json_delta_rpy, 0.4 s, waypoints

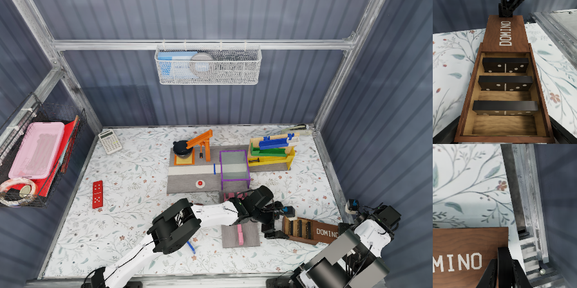R 156 -511 59, 26 -18 -95, -22 -97 12, 14. L 207 -306 30, -18 -84 -52, -98 21 0, 80. Camera -113 -45 925, 63 0 -78, -2 -100 -1

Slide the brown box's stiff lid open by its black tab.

{"right": {"position": {"x": 1.4, "y": -9.9, "z": 0.9}, "rotation": {"roll": -1.7, "pitch": -0.4, "yaw": 0.3}}, "left": {"position": {"x": 1.2, "y": 1.0, "z": 2.0}, "rotation": {"roll": -0.4, "pitch": -0.2, "yaw": 0.1}, "grip": 0.44}}
